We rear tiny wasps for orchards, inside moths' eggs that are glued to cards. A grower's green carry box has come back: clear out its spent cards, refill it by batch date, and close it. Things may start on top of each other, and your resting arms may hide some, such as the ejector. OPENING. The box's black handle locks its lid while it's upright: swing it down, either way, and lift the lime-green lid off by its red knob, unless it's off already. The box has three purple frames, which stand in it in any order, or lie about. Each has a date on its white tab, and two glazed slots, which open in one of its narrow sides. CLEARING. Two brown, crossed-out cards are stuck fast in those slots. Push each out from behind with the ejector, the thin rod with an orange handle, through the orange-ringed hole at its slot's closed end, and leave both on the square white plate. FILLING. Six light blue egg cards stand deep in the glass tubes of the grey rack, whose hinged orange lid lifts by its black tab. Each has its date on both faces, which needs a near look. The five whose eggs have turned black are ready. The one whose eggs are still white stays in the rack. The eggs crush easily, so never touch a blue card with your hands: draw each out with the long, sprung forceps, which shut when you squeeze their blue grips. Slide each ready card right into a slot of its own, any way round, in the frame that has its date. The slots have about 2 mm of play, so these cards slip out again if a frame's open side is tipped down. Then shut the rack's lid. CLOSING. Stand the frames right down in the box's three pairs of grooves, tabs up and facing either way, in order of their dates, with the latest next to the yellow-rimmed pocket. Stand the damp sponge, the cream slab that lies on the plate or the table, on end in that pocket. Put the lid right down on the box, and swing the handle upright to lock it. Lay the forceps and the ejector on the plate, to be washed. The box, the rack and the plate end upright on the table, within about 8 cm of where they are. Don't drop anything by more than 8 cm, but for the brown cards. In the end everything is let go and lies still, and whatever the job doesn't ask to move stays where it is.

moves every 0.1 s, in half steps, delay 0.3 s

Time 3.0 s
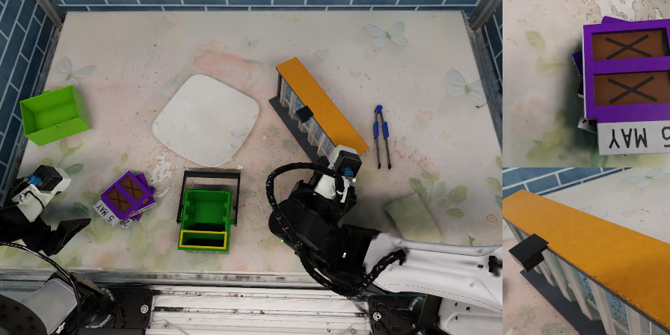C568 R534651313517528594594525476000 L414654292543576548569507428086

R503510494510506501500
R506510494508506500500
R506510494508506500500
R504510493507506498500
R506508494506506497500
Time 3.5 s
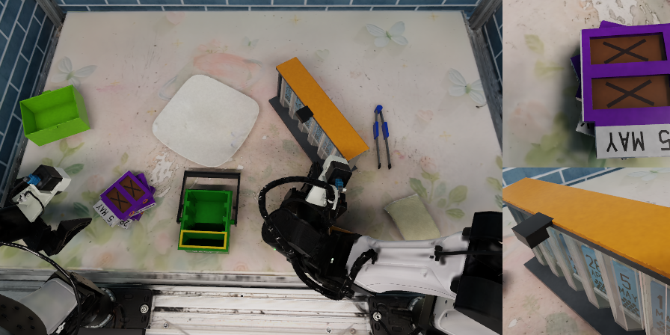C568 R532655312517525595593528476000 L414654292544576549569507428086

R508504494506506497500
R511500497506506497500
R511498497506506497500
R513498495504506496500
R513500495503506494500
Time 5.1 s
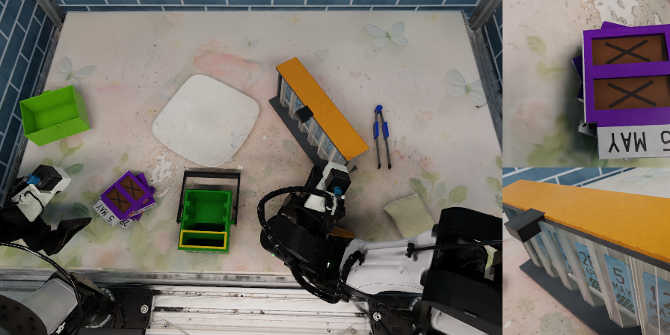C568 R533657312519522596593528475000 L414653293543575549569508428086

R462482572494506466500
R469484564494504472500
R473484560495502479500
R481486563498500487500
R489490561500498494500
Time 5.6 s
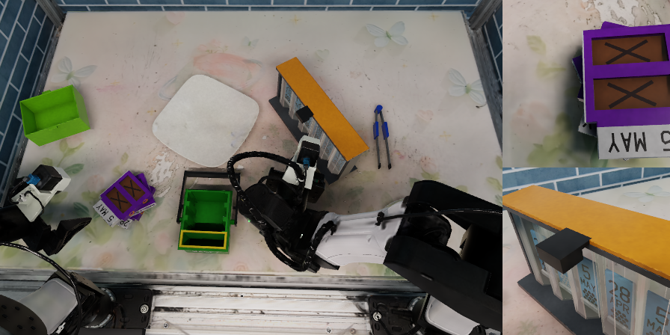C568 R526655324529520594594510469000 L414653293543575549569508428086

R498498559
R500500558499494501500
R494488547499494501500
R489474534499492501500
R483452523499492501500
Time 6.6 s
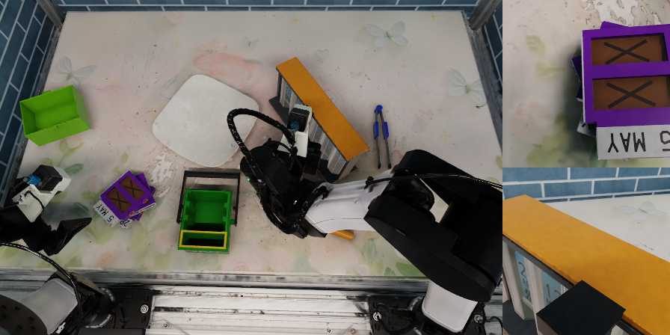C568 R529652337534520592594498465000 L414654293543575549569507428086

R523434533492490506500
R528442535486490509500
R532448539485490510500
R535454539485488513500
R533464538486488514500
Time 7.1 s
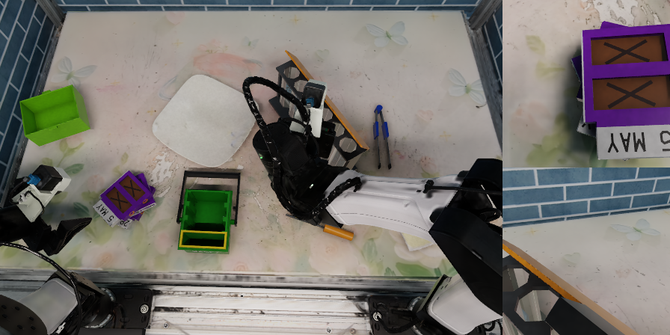C568 R535640341534524591594499465000 L414654293543575549569507428086

R528472535489488517500
R515474531492488517500
R508472527496490516500
R503468523502492516500
R502464521505494515500
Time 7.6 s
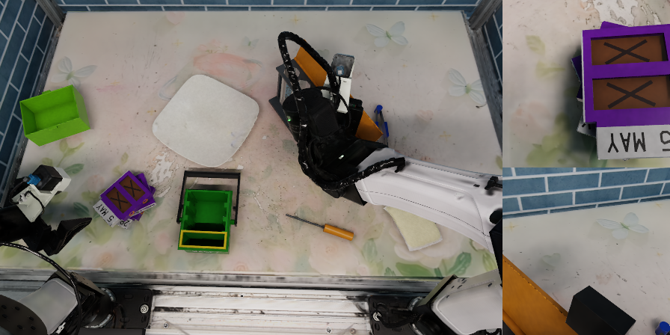C568 R545639347534535587594497465000 L414654293543575549569507428086

R502462521507494515500
R502460521507496515500
R502458521507496515500
R502458521509496514500
R498456520509496514500
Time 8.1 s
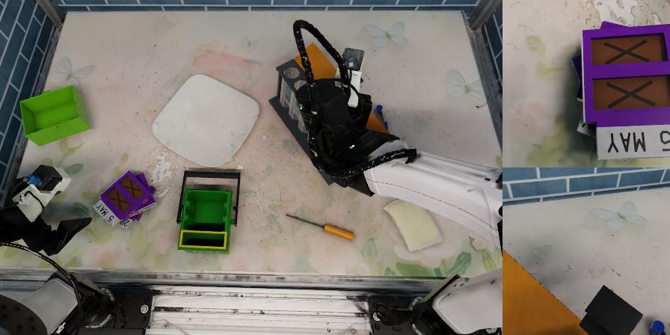C568 R549641348534539586594497465000 L414654293543575549569507428086

R493456519512494514500
R489454517512494514500
R488454516512494514500
R488454516512494514500
R488454516512494514500
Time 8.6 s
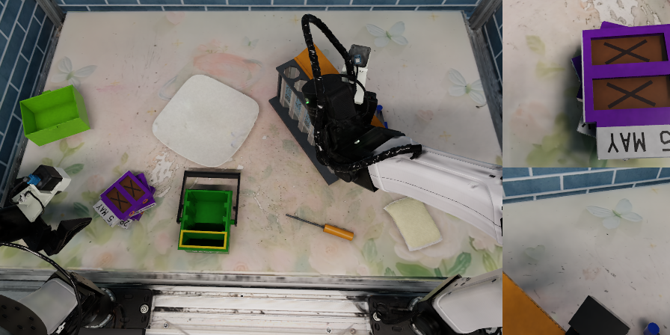C568 R551641349534541585593497464000 L414654293543575549569507428086

R488454516512494514500
R490458513512496511500
R492470509509496508500
R494486506504498504500
R497496503
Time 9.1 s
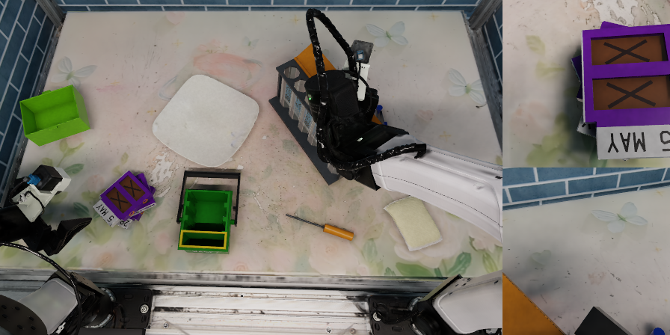C568 R550637351531540586594502465000 L414654293543575549569507428086

hold
hold
hold
R500492480497502497500
R499484460491502495500
R490476435484496496500
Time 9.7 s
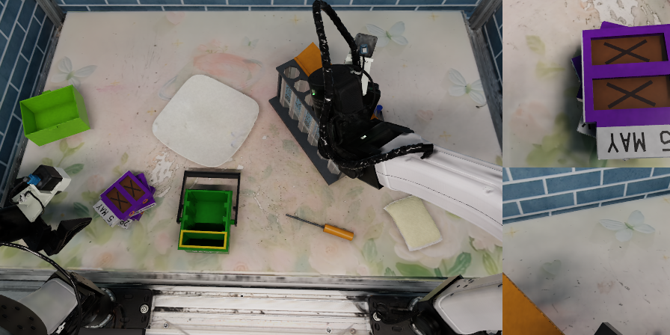C568 R549635351529539587594504467000 L414654292543575549569507428086

R481472418477492498500
R489488434479494496500
R487510430470488496500
R483532420460480495500
R482536430463480495500
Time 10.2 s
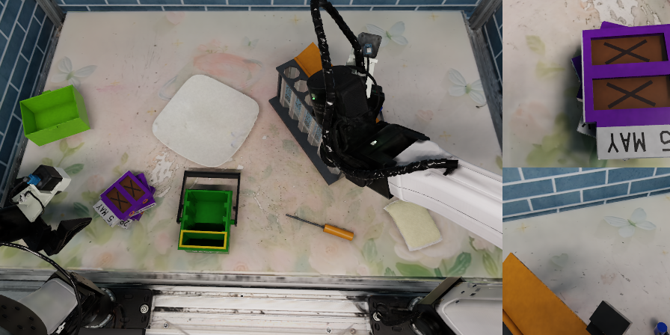C568 R546627343524542588595506470000 L414654292543575549569507428086

R476524421462476499514
R476522416460474501506
R482524430467480499500
R480522423466478501517
R477524417460476501522
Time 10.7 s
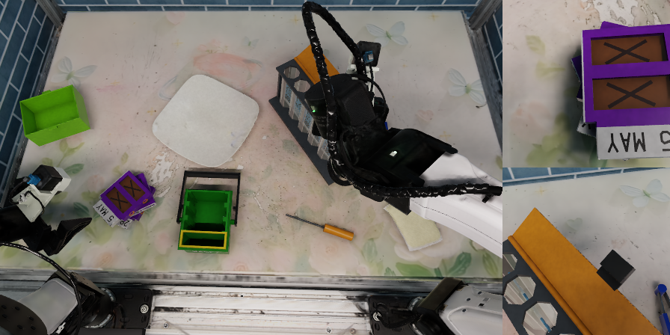C568 R542628332513556582598504481008 L414654292543575549569507428086

R470520402456470502540
R465514395455466504531
R469518390453466502518
R471522389452466501500
R472524387450466500500
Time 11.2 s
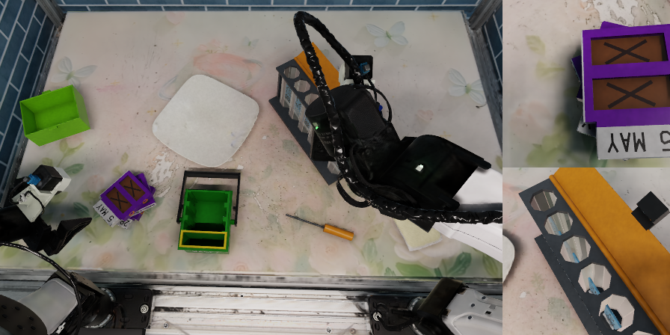C568 R535626318496569572600509497052 L414654292543575549569507428086

R474524389450466500500
R485524414462476497500
R490522421465478496500
R493520427467480496500
R492516431470480496500
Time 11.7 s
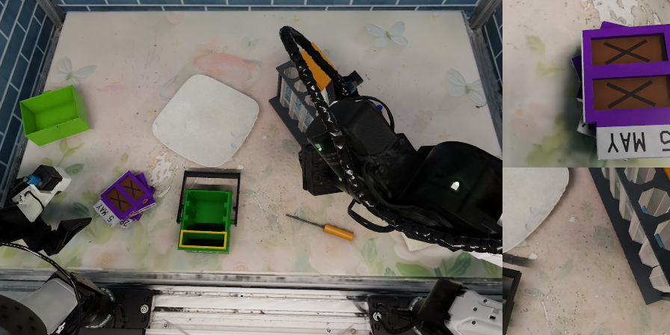C568 R527625302478582553598516515054 L414654292543575549569507428086

R493514438474482498500
R496514446479486496500
R498512453482488496500
R496510460484488496500
R498508465486490495500
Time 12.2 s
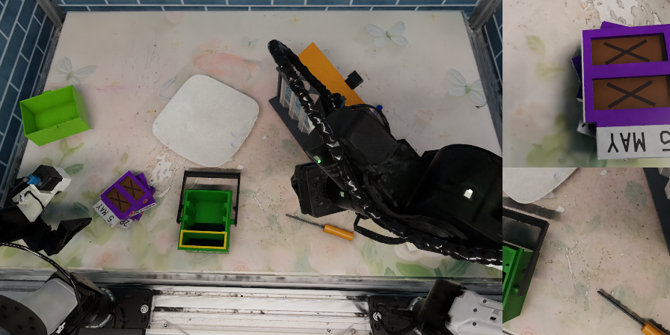C568 R524625293471587540595521522054 L414654292543575549569507428086

R498508465486490495500
R498510465487490493500
R499512466487490493500
R504516473489492492500
R507516479489494492500
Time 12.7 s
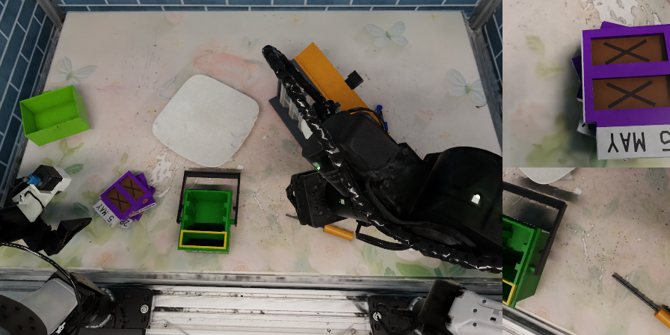C568 R522624289467588535593524526054 L414654292543575549569507428086

R508516480491496492500
R508516483491496492500
R510518484493496490500
R510516484493496490500
R508516486494498492500
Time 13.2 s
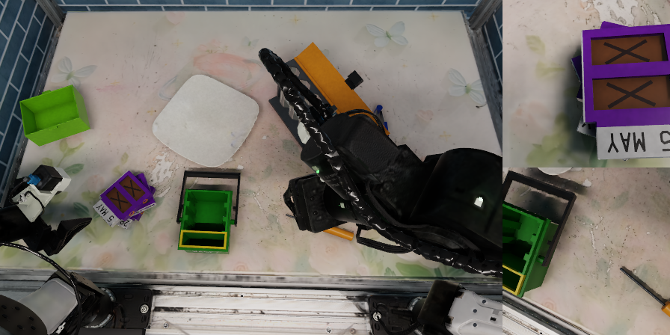C568 R521623288466588532593526528054 L414654292543575549569507428086

R505514489496498493500
R503510494496498496500
R501508499
R501506501
R500504503
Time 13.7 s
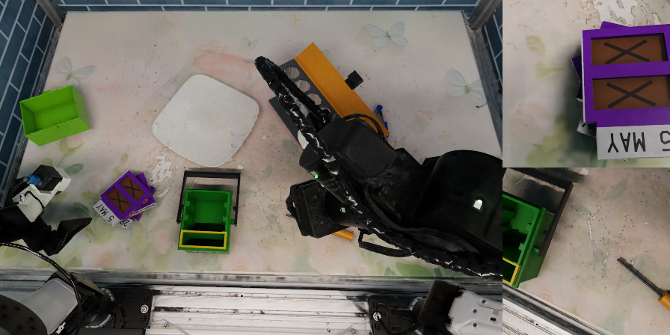C568 R522625285468590529593523529054 L414654292543575549569507428086

hold
hold
R504518504510486504500 L516480501503500491506
R509534505520474508500 L531462499508498483506
R518552504529462511506 L542460502515498478500
R520550505533456515506 L545466508521496476500
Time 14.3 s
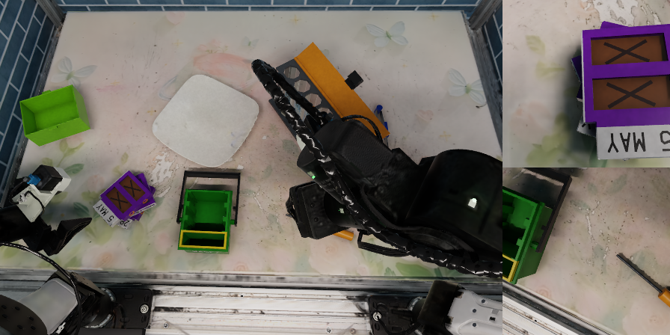C568 R522626285468591528593523530054 L415654292543575549569507428088

R514546508536452518500 L543496508521498476500
R510546510537450519500 L538524506518498478500
R507548507539446518500 L523536508514498486500
R506546506540444519500 L506538511513498493500
R503544506540444519500 L496534516511498497500
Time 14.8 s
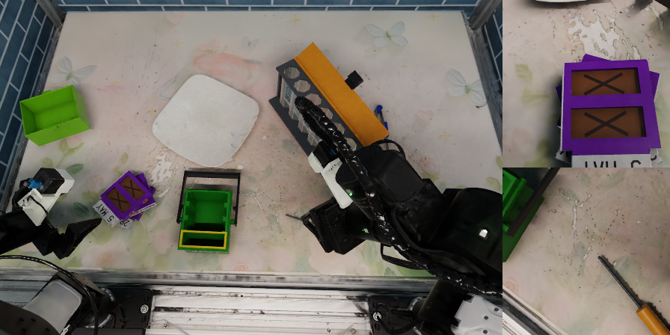C568 R530640285459586532584521551060 L422652291551567554571503429091

R504544504541442520500 L493534516511498500500
R503544503543442519500 L492534514510498501500
R504544498543440519500 L492534514510498501500
R504544498544440517500 L496530510506498497500
R506544500546440519500 L502524507506498494500
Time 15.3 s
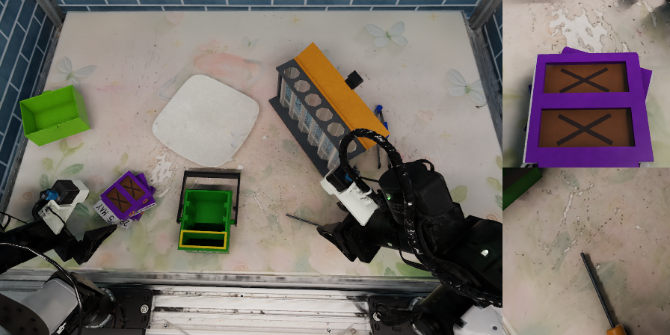C568 R537654286445577533566517573060 L424661290553564555571502430091

R503544500540450516500 L500512508506498494500
R497542500533458515500 L500502508506498497500
R490536499526468511500 L497496509507498498500
R486532500523478511500 L500494508506498497500
R486532503519486510500 L500494508506498497500
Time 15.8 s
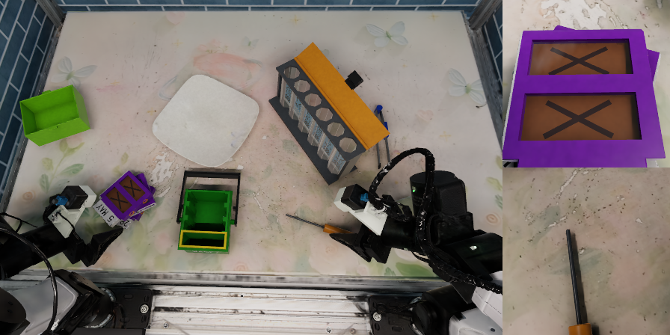C568 R542666287433568530547507588060 L424667290554564555571501430091

R489532503516490510500 L500494508504498496500
R490530502510494507500 L500494506504498496500
R493528499507494507500 L502496504
R493512499509496508500 L501498501501500496460
R493502499507496507500 L500500500500500497460
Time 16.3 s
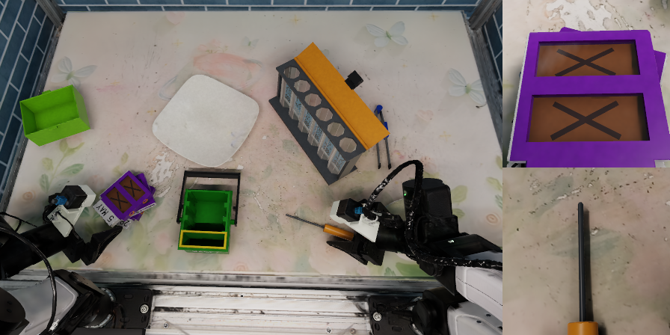C568 R542676286430567526540506591060 L424666291553563556571502430091

R494498494506496506500 L500500500500500500460
R494498492503496506500 L499500499499500501460
R496500490502496504500 L499500499499500501460
R495502487500496506500 L499500499500502503460
R495502487
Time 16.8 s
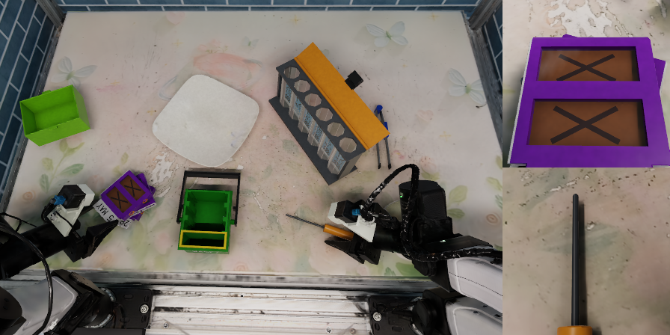C568 R541677287429565528539503592060 L424666291554561557572501430060

R497500492
R498500496
hold
L504486496497500497490
L510472493494500494490
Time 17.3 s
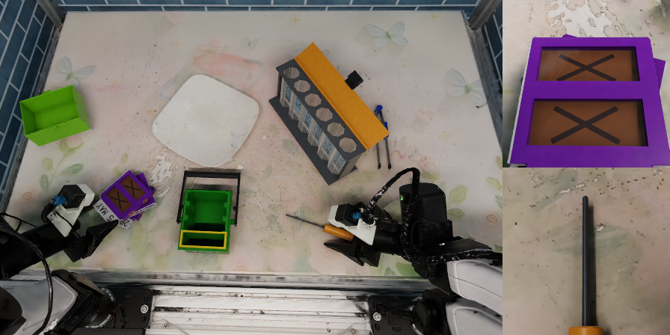C568 R540677286428563527538503592060 L424666291554561557572501430060

R501502499499500499460 L510456493494500494490
R501500499499500499460 L507448496497500494490
R501500499499500499460 L500448500497500497490
R501500499499502499479 L497450503500500500490
R500500500499502499484 L497464503
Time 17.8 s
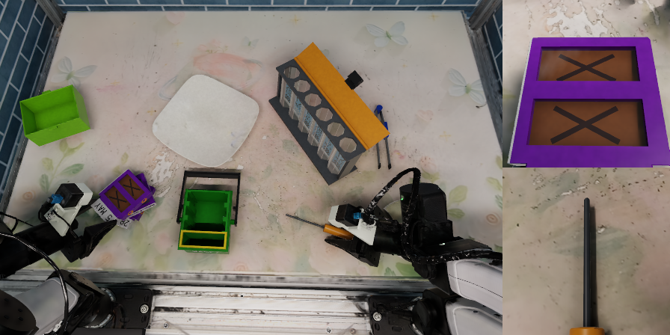C568 R540677286427563527537503593021 L425661291554562557571502430060

R501500501499502499484 L500480500
R501492496496502499485 L503492497
R504480493494502497490 L500494500
R501466496 L499496501
R501462501 L497496503
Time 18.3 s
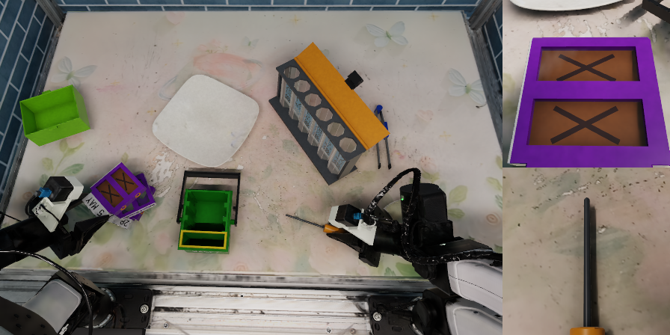C568 R540677285427563527537504593016 L424655291554562557571502430060

R500466503494502497490 L497496503
R501474501493502499490 L497496503
R502478504
R502476507499502499490
R497472511
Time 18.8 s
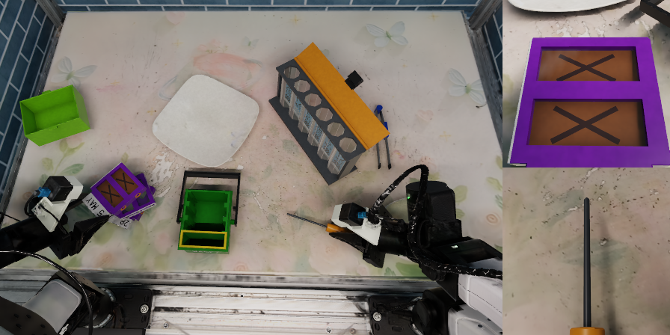C568 R541671284427563527538504593016 L424655291554562557571502430060

R497468514
R499470516506500500490
R500476514
R499482513
R497484511
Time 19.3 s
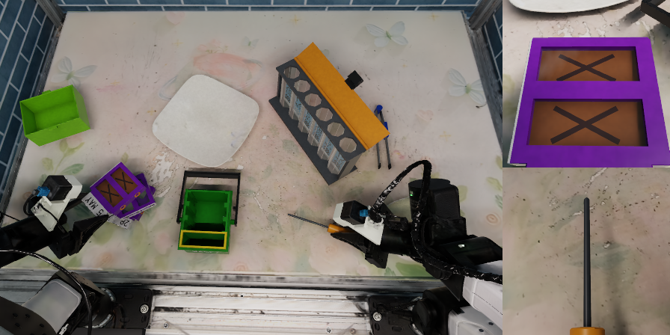C568 R541668284428564526538505592016 L424655291554562557571502430060

R497482514
R497482514506500500490
R498482517507500501490
R497486514506500500490
R499492507
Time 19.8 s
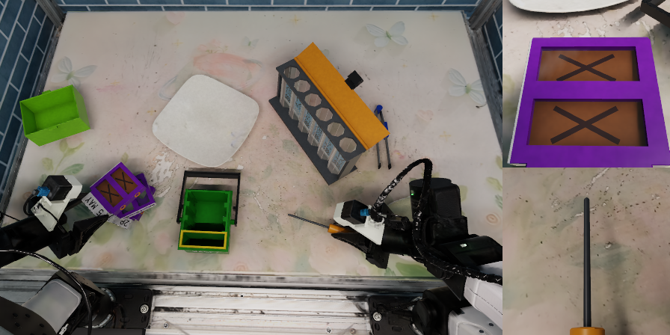C568 R541668284428564525538506592016 L424655291554562557571502430060

R499496504
R502498504
hold
hold
hold
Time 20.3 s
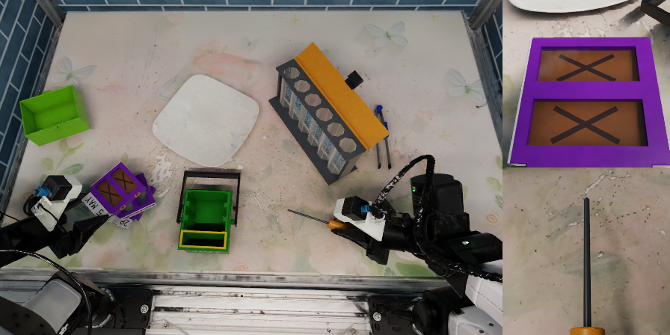C568 R541666286428563527538504593017 L424655291554562557571502430060

hold
R483488506492510500490 L513496521497502489490
R465472513483520500490 L525492543494504475490
R448456522475532501490 L539488560491510466490
R446448534469544503490 L545482571492512462490
R447450541465554502490 L550478573489514462490
R449454542460558501490 L552476572488516461490
R449454542460558501490 L555476570485516461490
R450454541460558501490 L557476565482516461490
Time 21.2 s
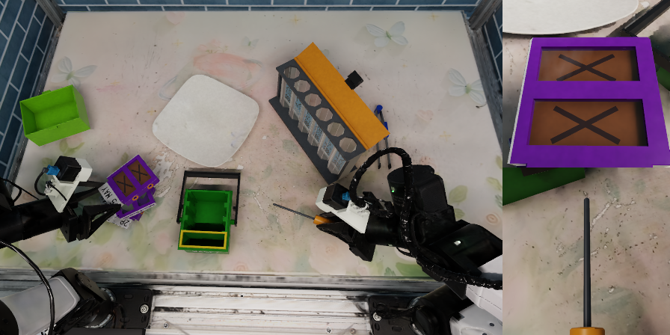C568 R530658287431568525546515587017 L432655299570557543561482423060

R453456535460558501490 L559476562478516462490
R453460532459556499490 L559474560477516464490
R453460529459556499490 L561472555471518464490
R453460529460554498490 L560472550468518464490
R454460525460554498490 L559470545463518467490
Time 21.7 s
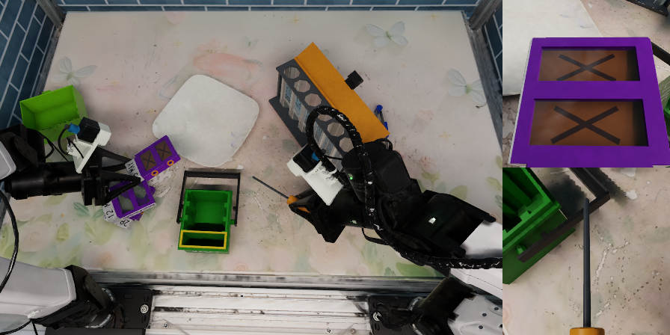C568 R518648293439574528568531566017 L442653313586546522543459420060

R452462524460552498490 L560470541460518467490
R454464522460552498490 L558476547465518472490
R455466521460550498490 L556482554470518477490
R475482512470538496490 L539486535480512483490
R475480509470538496490 L523484511487506488490
